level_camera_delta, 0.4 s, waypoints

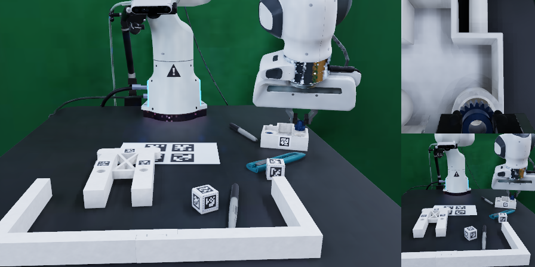R 215 210 782, 10 93 36, 97 -1 -23, 14. Camera 279, 0 30 95, 100 -1 0

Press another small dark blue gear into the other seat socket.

R505505495499500500495
